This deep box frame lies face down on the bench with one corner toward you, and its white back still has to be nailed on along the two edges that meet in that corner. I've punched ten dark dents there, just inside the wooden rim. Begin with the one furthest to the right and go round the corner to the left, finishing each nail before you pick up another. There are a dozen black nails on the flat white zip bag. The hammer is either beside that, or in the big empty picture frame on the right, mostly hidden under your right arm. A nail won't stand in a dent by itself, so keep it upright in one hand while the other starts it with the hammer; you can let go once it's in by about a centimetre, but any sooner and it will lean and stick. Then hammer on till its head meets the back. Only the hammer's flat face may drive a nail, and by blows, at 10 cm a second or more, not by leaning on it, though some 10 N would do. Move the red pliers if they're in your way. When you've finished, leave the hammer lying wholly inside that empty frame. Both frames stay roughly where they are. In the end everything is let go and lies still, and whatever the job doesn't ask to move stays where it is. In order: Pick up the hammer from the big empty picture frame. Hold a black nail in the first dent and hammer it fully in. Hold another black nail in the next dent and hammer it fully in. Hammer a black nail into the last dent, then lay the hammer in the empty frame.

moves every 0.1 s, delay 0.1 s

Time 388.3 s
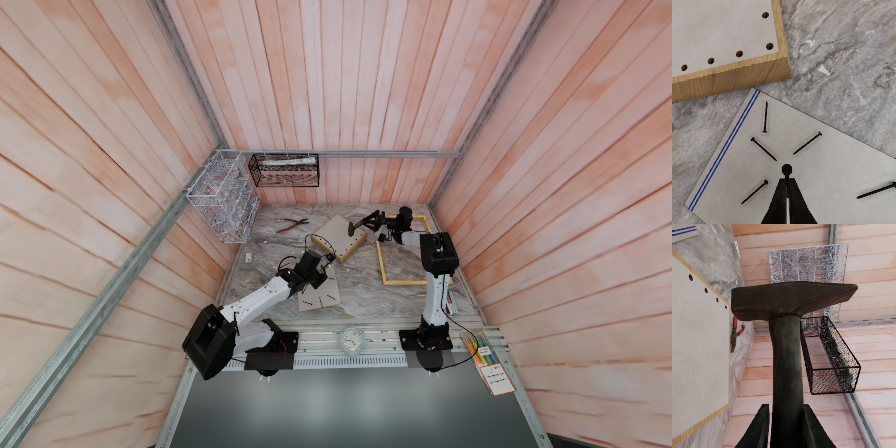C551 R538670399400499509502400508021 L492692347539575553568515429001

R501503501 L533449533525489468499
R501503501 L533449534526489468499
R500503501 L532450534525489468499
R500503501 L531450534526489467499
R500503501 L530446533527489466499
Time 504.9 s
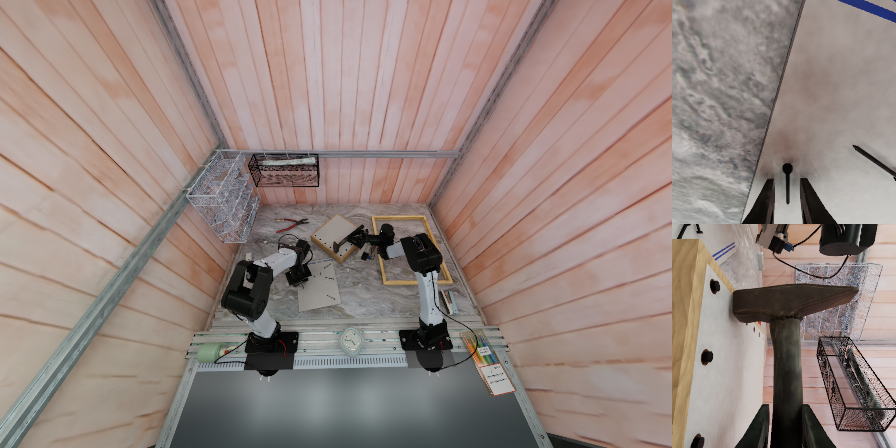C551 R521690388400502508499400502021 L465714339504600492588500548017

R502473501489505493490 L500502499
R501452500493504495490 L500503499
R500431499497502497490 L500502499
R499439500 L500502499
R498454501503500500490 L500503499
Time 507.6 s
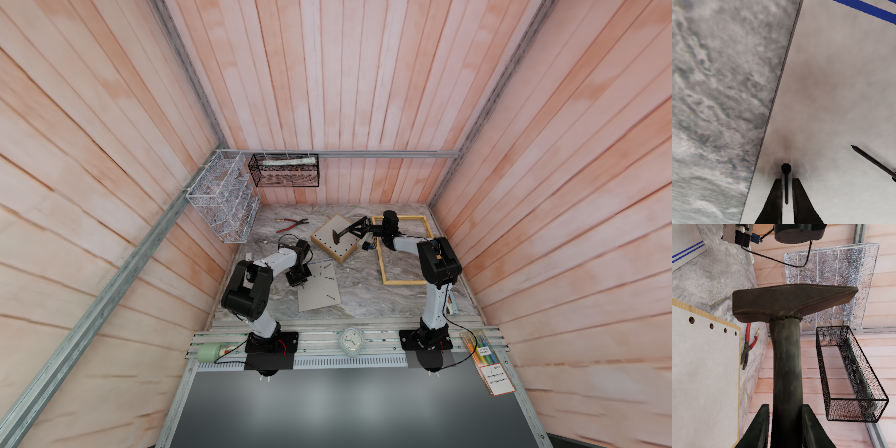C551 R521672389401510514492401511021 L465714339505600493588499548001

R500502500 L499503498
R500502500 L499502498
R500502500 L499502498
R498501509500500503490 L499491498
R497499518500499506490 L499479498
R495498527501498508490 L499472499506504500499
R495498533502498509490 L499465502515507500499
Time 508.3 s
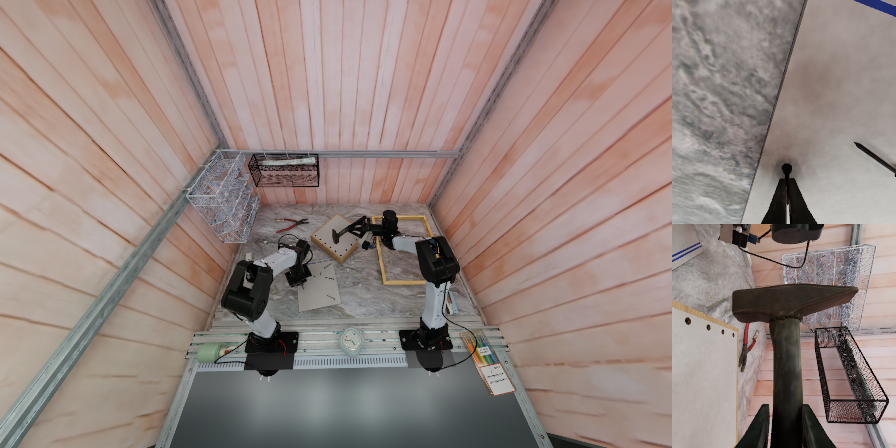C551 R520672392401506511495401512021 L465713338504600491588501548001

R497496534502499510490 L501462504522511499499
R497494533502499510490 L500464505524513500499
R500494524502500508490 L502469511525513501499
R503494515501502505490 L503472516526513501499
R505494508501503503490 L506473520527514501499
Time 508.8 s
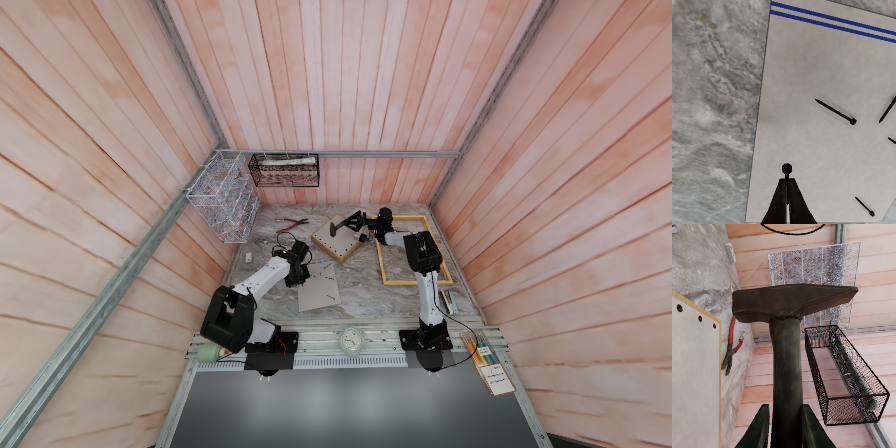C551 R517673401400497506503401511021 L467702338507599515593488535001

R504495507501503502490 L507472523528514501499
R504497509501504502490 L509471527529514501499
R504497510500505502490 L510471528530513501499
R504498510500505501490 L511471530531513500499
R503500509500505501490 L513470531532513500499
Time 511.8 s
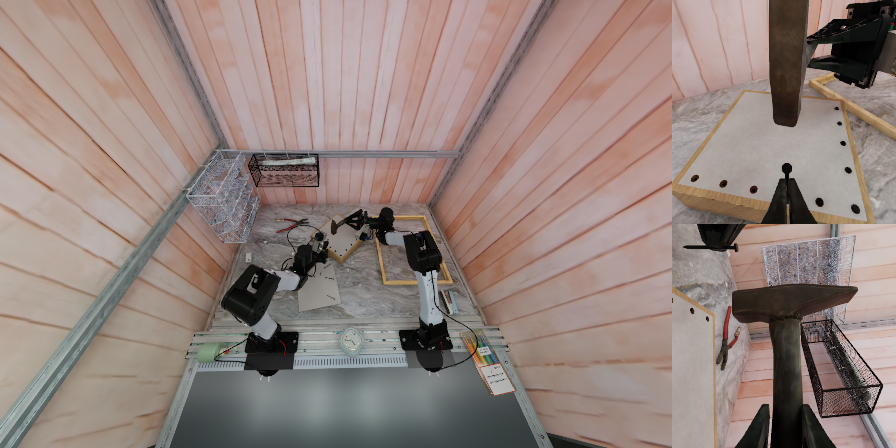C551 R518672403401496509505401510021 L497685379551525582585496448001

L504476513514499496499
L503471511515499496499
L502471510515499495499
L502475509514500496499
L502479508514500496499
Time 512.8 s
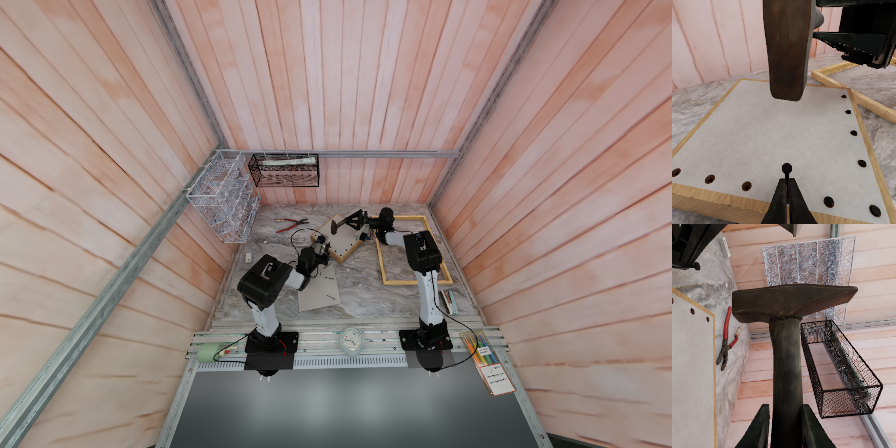C551 R518672403400496509505401510021 L498692381551523583586497448001

L501481506512500497499
L501477506512500497499
L501473506512500497499
L501471506512500497499
L501472506512500497499
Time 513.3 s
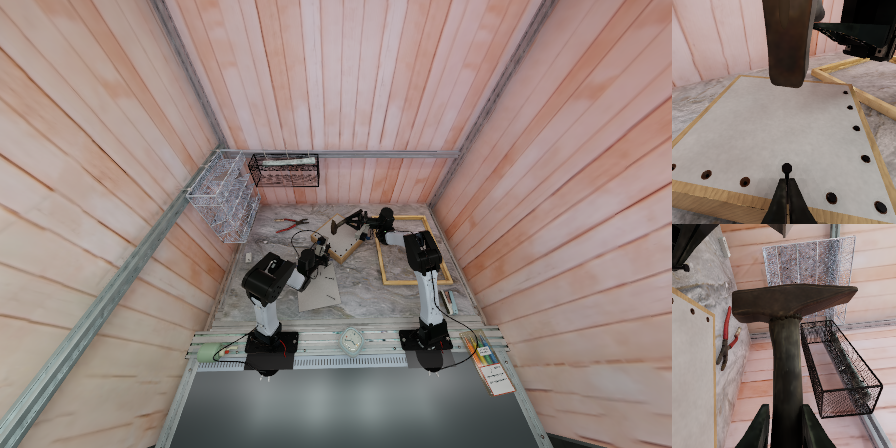C551 R518672403400496509505401510021 L498695381551523583586497448001

L501472506512500497499
L501473505511500497499
L501475505510500498499
L500479504508500498499
L500482504507499498499
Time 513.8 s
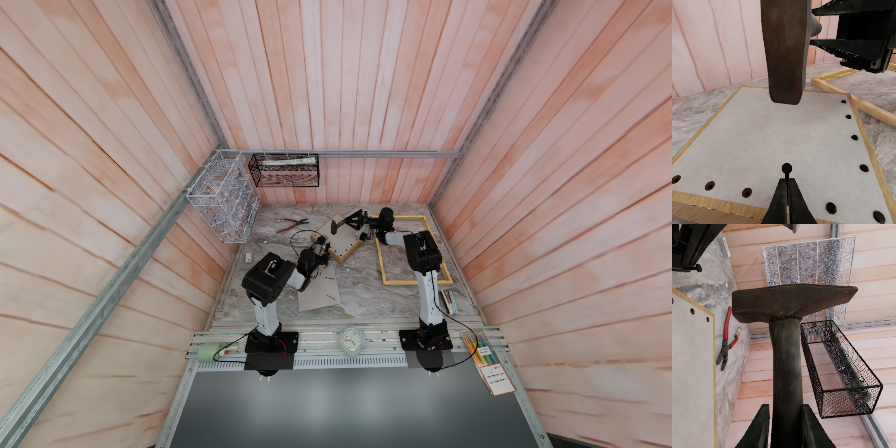C551 R518672403400496509505401510021 L498691382551518584585499448001

L500486503505499498499
L501490502503500499499
L500494502
L500495502
L500496501
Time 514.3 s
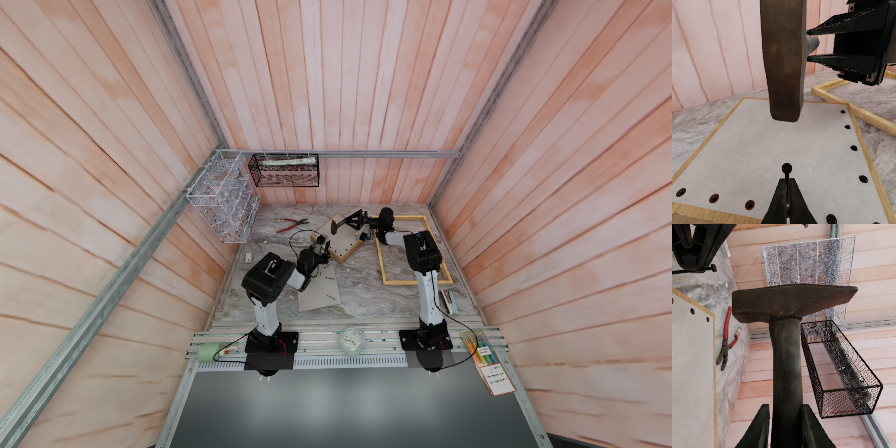C551 R518672403400496509505401510021 L498689382552514585585500448001

L500497501
hold
hold
L500503499
L500503499
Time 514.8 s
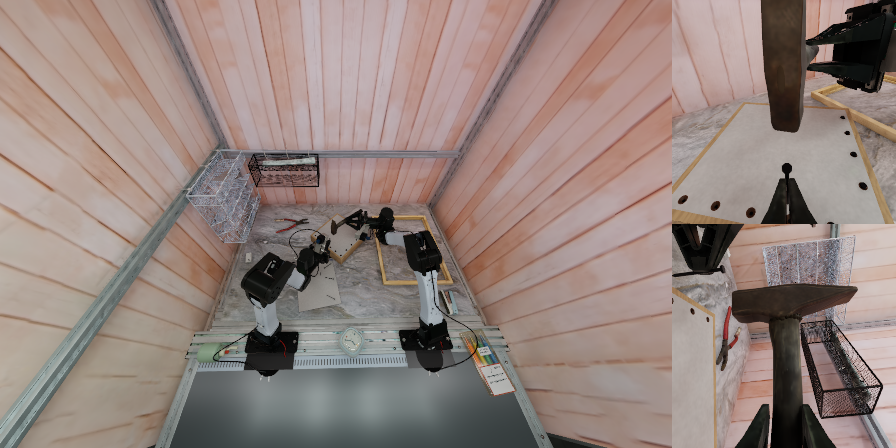C551 R518672403400496509505401510021 L498687383552512585585500448001

L500503499
L500502499
L500502499
hold
hold
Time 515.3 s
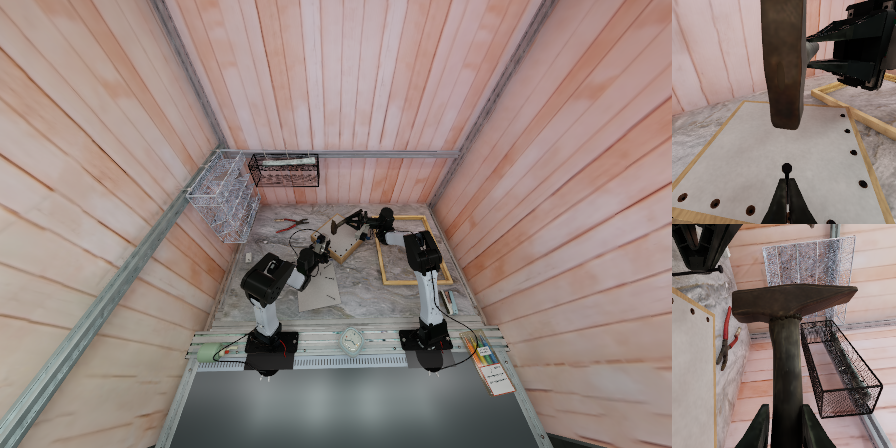C551 R518672403400496509505401510021 L498687383552513585585500448001

hold
R498499496 L501507500
R495497492501500501490 L501513499
R496498492 L501513499
R496497490 L500517500
R494498487 L499519500
R493497486 L499518499
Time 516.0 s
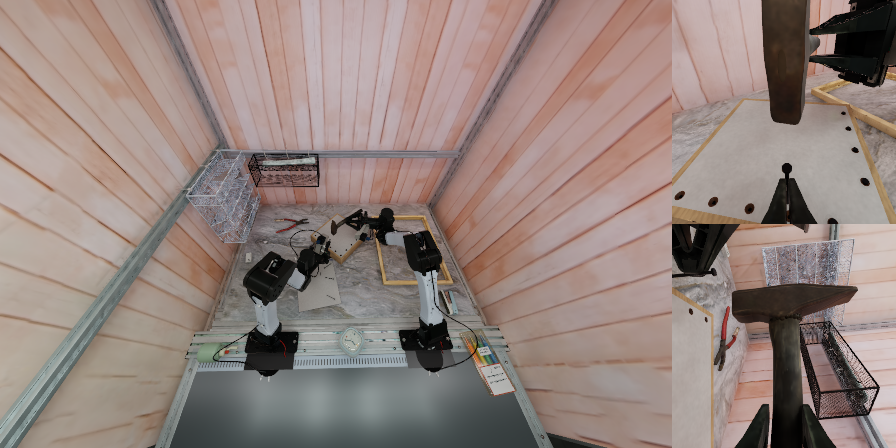C551 R518672401400495508505401509021 L498690383552513585585500448001

R493492487 L500518499
R494487489502502501490 L500516498
R495485490502503501490 L499516498
R496486490502503501490 L499516498
R497488491502503501490 L498513498
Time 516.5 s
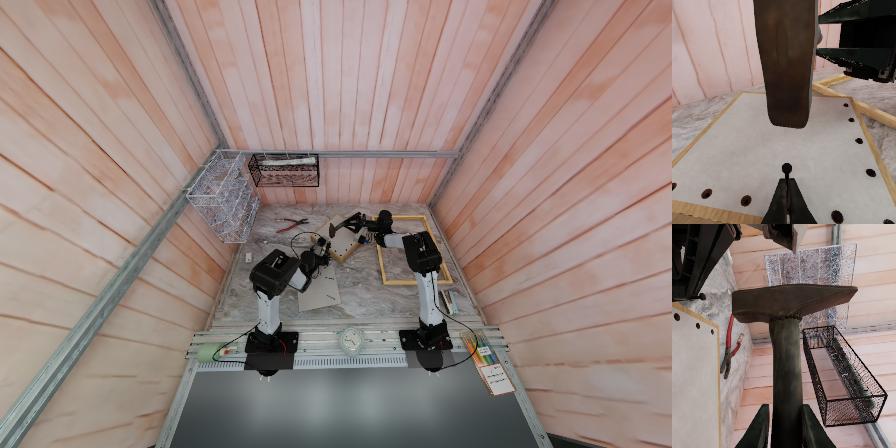C551 R516672398400496508505401511021 L499694383552513585585500448001

R497490493502502501490 L498511498
R498492495502502501490 L498509498
R499492496502502501490 L499510497
R499492496502502501490 L499511497
R499492496502502501490 L499512497
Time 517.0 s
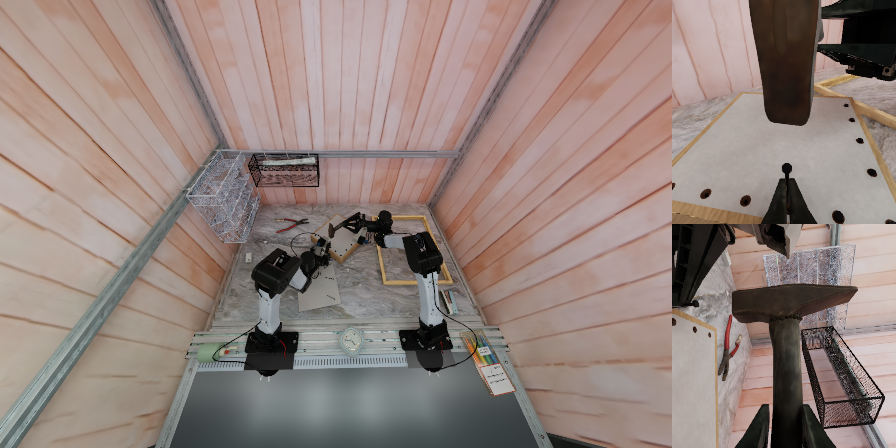C551 R515672397400496509505401511021 L499694383552512585585500448001

R499492496 L499511497
R499493497 L499506498
R500495499 L499504499
L499504499
R501502501 L499504499
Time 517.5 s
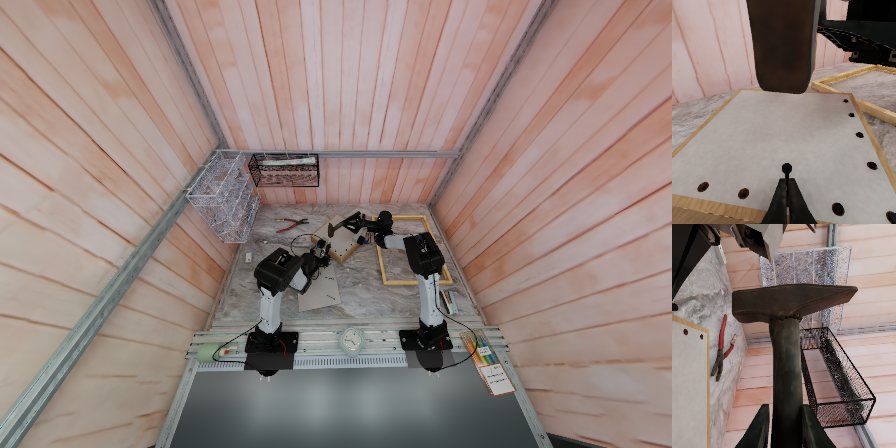C551 R515669396401494510506401509021 L498695383552512585585500448001

R501503501 L499504500
R501503501 L499504500
R500503501 L499504499
R500502501 L500504499
R500502501 L499504499
R500502501 L499504500
R500502501 L499504500
R500502501 L500504499
R499503499499500499490 L500506499
R497504498498501498490 L499508499
R497518498 L499509499
R497533498 L499510499
R497543498 L499511499
R497553499 L499511499497500501499
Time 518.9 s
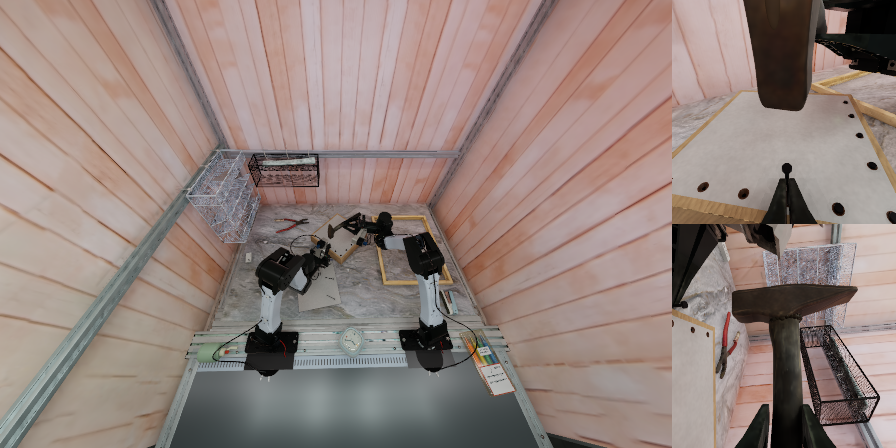C551 R515672396401495511506400507021 L498695383552510585585500448001

R497564500 L499511499497500501499
R497566499 L499511499496500501499
R498532498 L500510499496500501499
R498508497 L500509499497500501499
R498496498495499497490 L500509499497500502499
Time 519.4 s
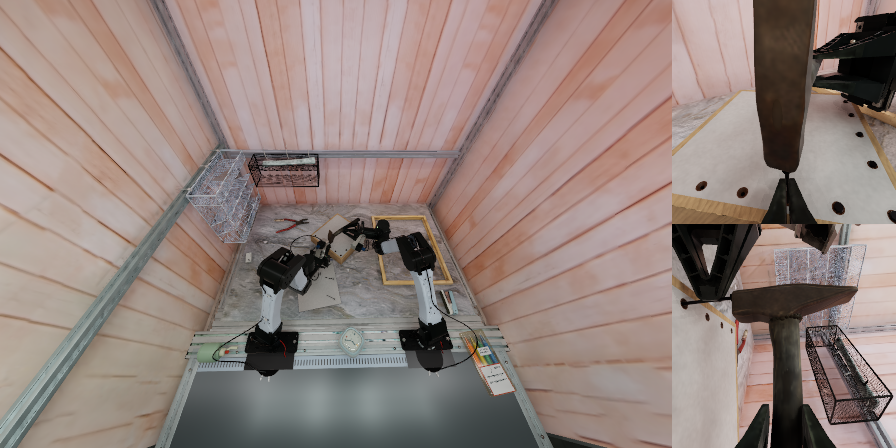C551 R515682396401493511507400505021 L499696383552510585585500448001

R498482498495499497490 L499509499497499502499
R498468497496499498490 L499509499497500502499
R498456497 L499508499497500501499
R498480497 L499508499497500501499
R498511498 L500508499497500501499
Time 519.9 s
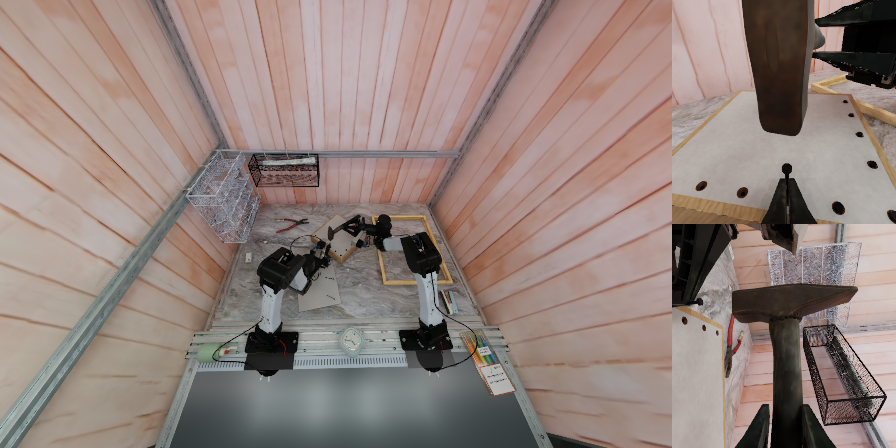C551 R515672396401495511506400506021 L499696383552509585585500448001

R497539500497499499490 L500508499497500502499
R497555500496499499490 L500508499497500502499
R497566500495499498490 L500508499497500501499
R497566499496499499490 L499508499497500501499
R498531498 L499508499497500501499
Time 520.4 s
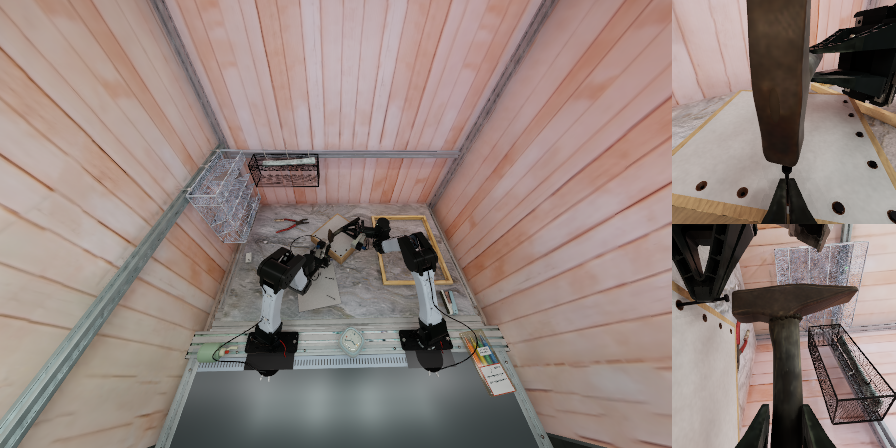C551 R515683397401494512507401508021 L499697383552510585585500448001

R498507497 L499505499
R498494498495498497490 L500504499
R498480498495498497490 L500504499
R498466497496499497490 L500504499
R498454496 L500504499
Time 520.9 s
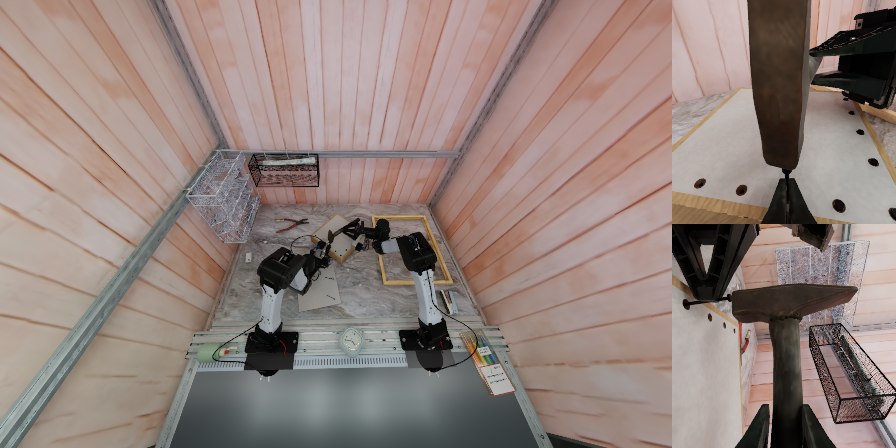C551 R515680397401495512506401509021 L499697383552510585585500448001

R498479497 L499502500
R498511498 L499502500
R497542500496498499490
R497558500496498499490
R497567500495498499490
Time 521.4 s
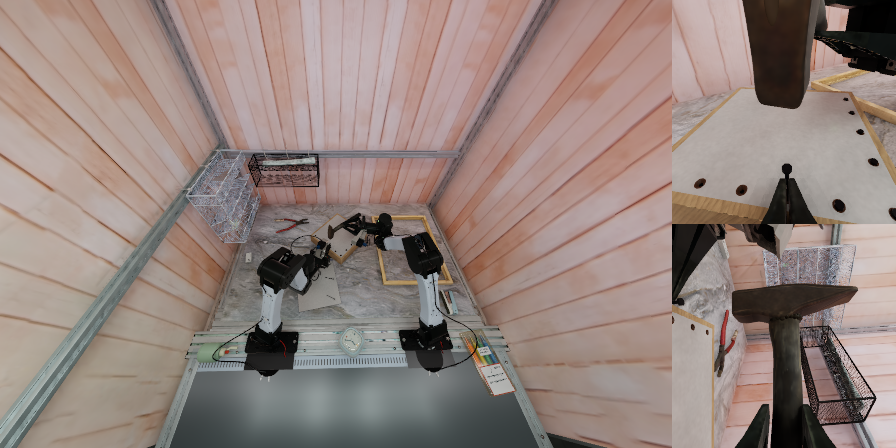C551 R515677396401495512506400506021 L499697383552510585585500448001

R497565498496498499490
R498527497
R498503496 L500498500
R498491497496498497490 L500498500
R498477497496498497490 L500498500
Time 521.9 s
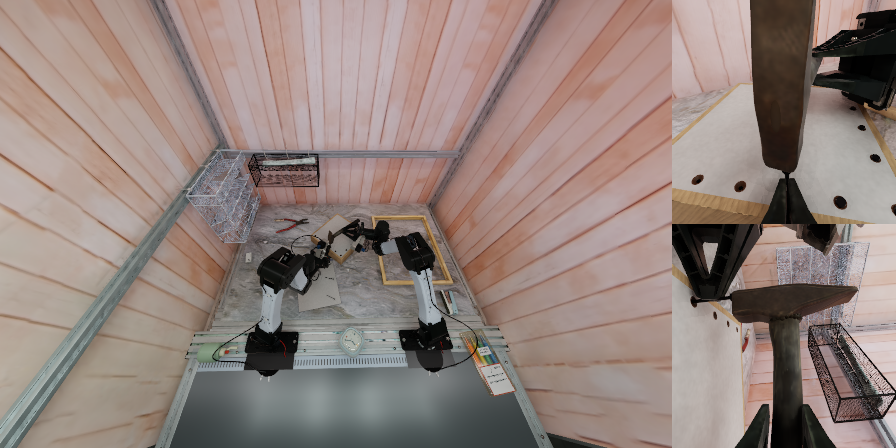C551 R515684397401494512507400507021 L499698383552512585585500448001

R498463496497498498490 L500498500
R498453495 L500498500
R498480496 L500498500
R498512497 L500498500
R497541499497498499490 L500498500
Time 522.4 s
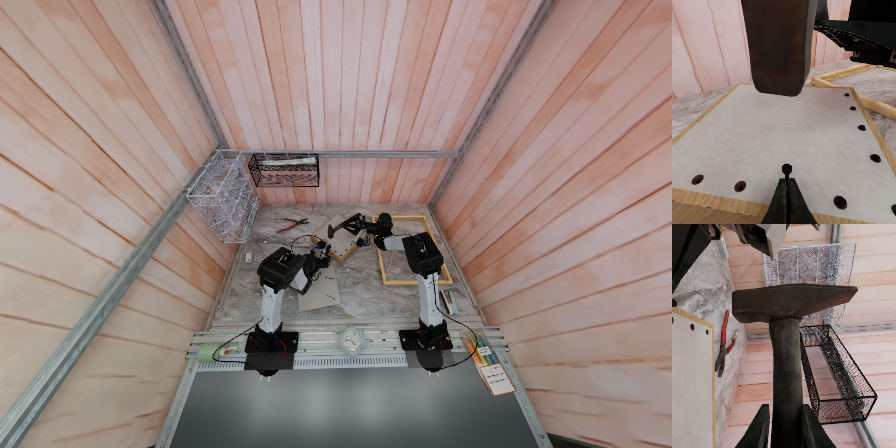C551 R515672396401494512506400506021 L499698383552512585585500448001

R497556499496498499490 L500498500
R497566499496498498490 L500498500
R497565498496498499490 L500498500
R498529496 L500498500
R498504496 L500497500
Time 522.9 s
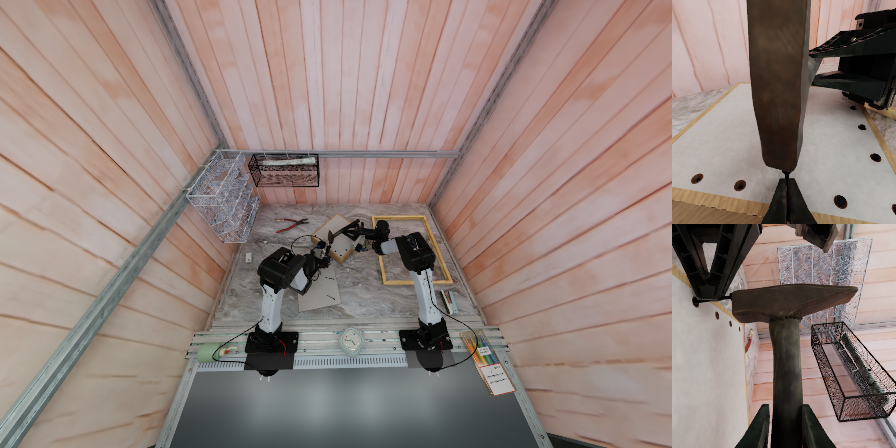C551 R515685397401494512507401507021 L499698383552513585585499448001

R498494497496498497490 L500497500
R498493497496498497490 L500497500
R498485496497498498490 L500497500
R498480495498498498490 L500497500
R498478495 L500497500
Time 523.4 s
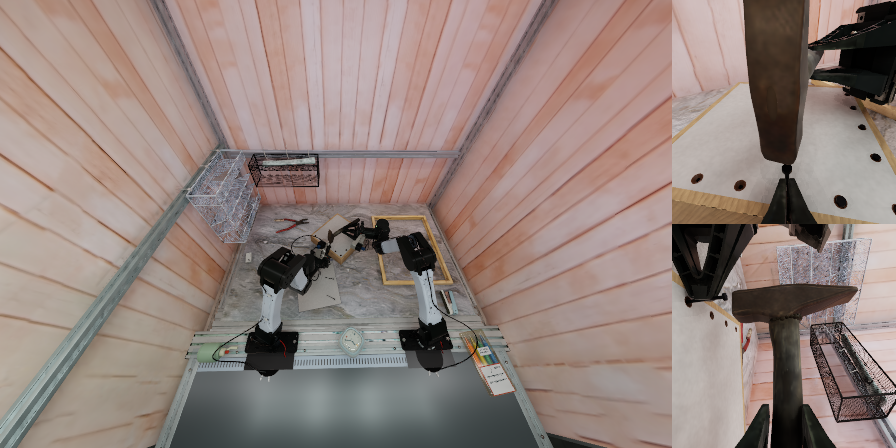C551 R515682397401495512506401509021 L499698383552513585585499448001

R498480495 L500497500
R498484496 L500497500
R498489496498498499490 L500497500
R498491496498498499490 L500497500
R498489496 L500497500
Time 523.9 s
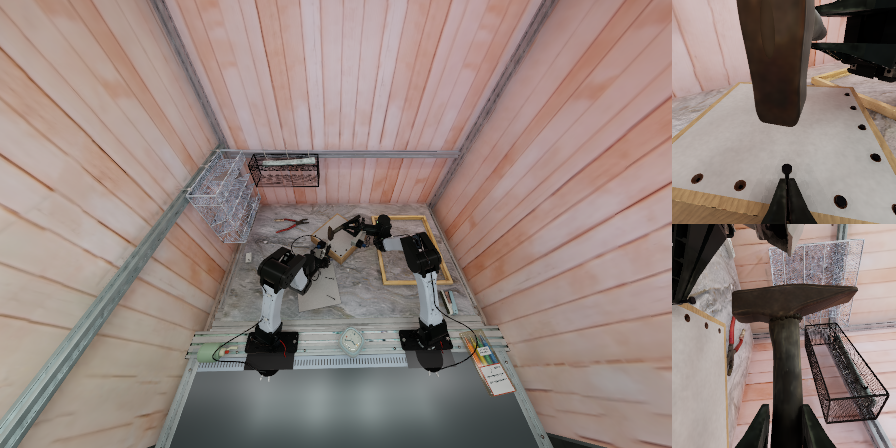C551 R515676397401496512505401509021 L499698383552513585585499448001

R497486496 L500497500
R498484496 L500497500
R498487497 L500497500
R497490497 L500497500
R497492497 L500497500
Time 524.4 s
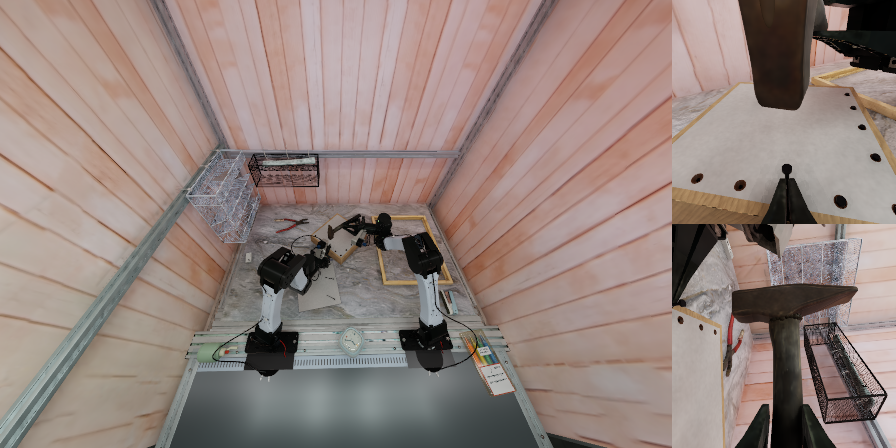C551 R515674397401496512505401510021 L499698383552513585585499448001

R497493497 L500497500
R497492497 L500497500
R497492497 L500497500
R497492497 L500497500
R498492498 L500497500
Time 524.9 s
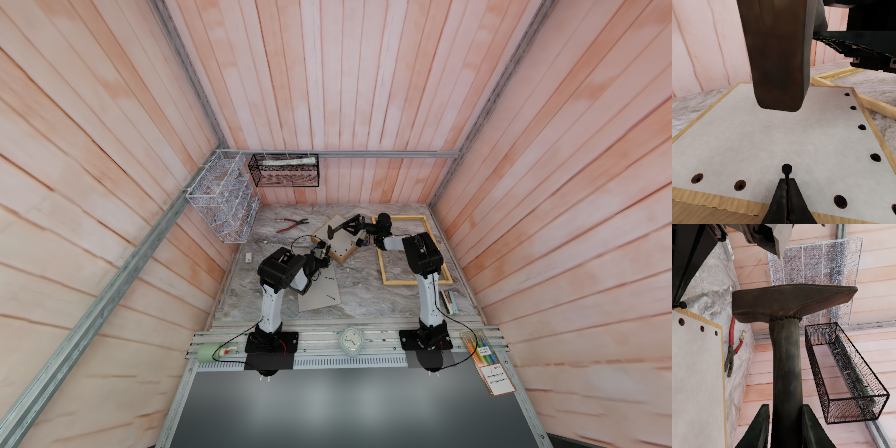C551 R514674396401497512504401511021 L499698383552513585585499448001

R499494499 L500497500
R500496500 L500497500
R500498500 L500497500
L500497500
L500497500
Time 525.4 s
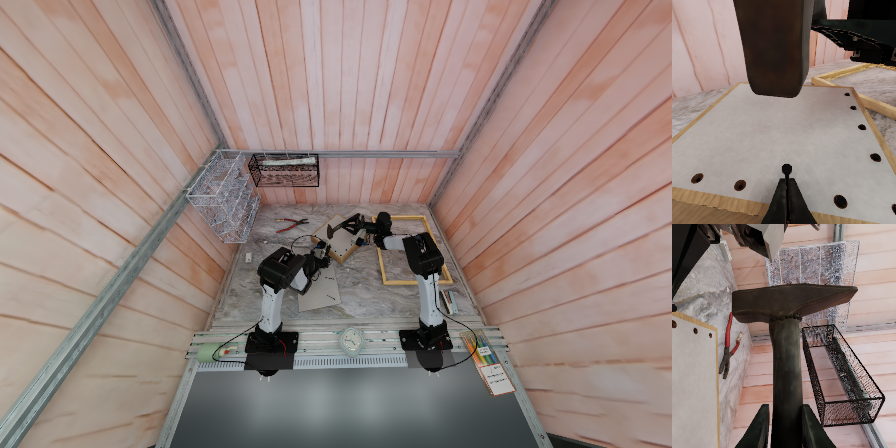C551 R514672396401496511505401510021 L499698383552513585585499448001

L500497500
L500497500
L500497500
L500497500
R500496500500500499490 L500494500501500500514
R500491499 L500491500501500500512
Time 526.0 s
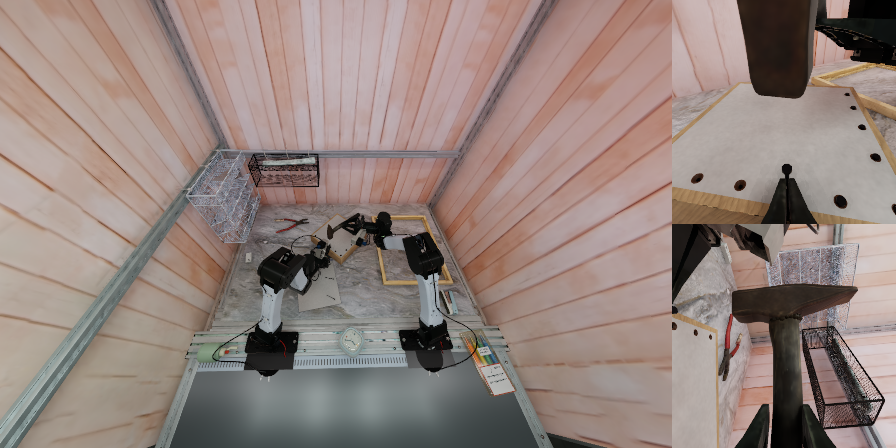C551 R514672396401497510504401510021 L498698383552513585585499448003

R499486498500500498490 L500488501501500500509
R499482498 L503486501
R499501498 L501484497
R499523499 L498481493
R498545500 L496479491503501498500
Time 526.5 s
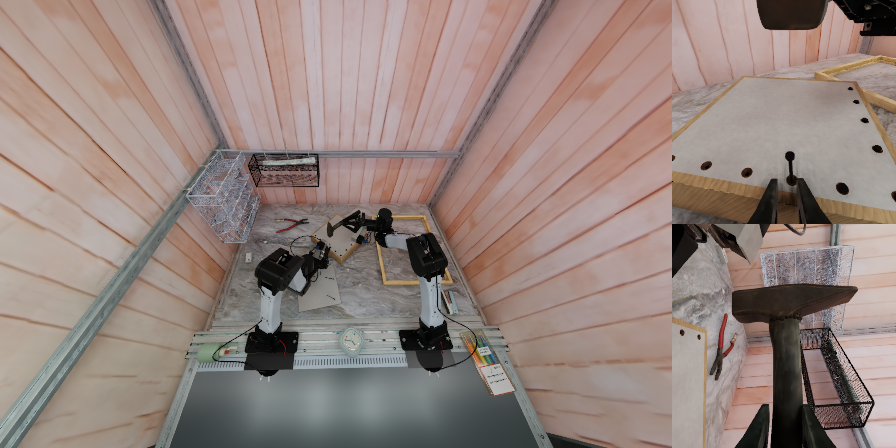C551 R514667396401497510504400508021 L496699380550517585586499449012

R498559500 L496475491505502497500
R498574500496499498490 L498465494508502495500
R499578498495499497490 L501443499516502491500
R500575496496499498490 L502431503520502489500
R500570495 L501429503520502489500
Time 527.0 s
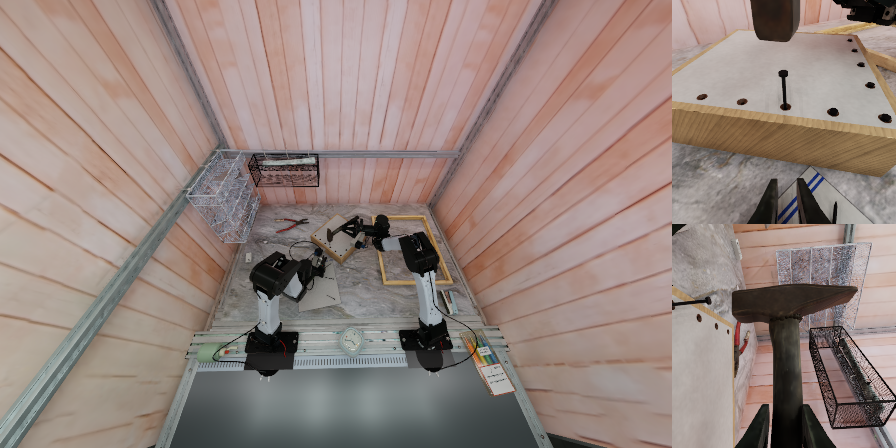C551 R513681397401498510503400508021 L492707372549531581586498449012

R501568495 L501431503519502490500
R501548495497500497490 L501433502517505495505
R501534494492501495490 L501436501514508499505
R502522494489501493490 L501439500512510503500
R502508494489501493490 L503447500511511504500
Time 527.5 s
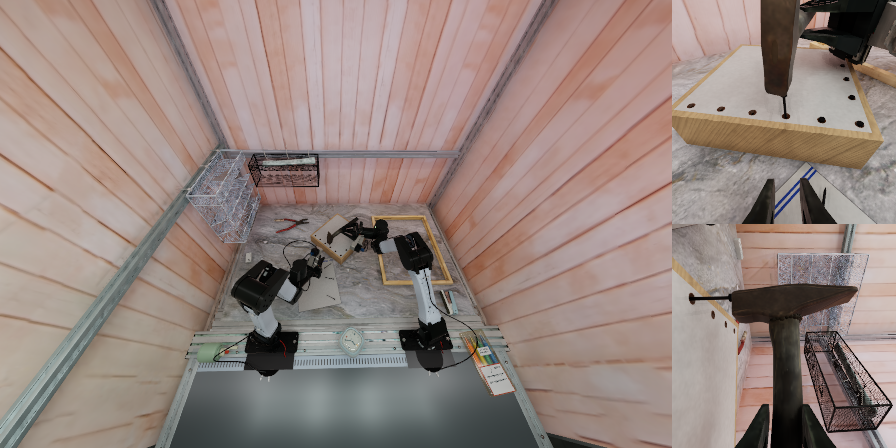C551 R513684397401494509506400501021 L489697368551531580584500446017

R502494494489501494490 L505456500510510504500
R501480495492501495490 L506460502510510504500
R501469495494501497490 L506456504511509503500
R501466496495501497490 L506448507514509501500
R500468497495501497490 L507443510515509500500
